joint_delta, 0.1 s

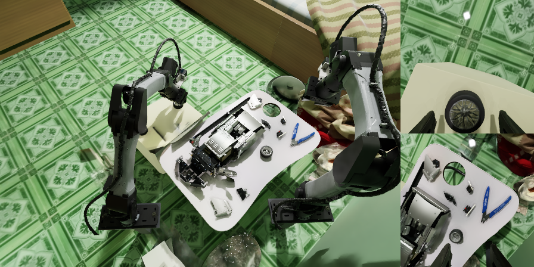R joints -10 84 87 -73 -6 11, 311 -335 494, 33 4 -94, -32 -94 -15, 42. L joints -16 136 105 -37 6 13, 517 138 280, 34 -20 -92, -50 -86 0, 66. Camera -181 34 1121, 52 1 -86, -3 -100 -3

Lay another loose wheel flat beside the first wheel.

R500500500500500500501 L504508473530499500499
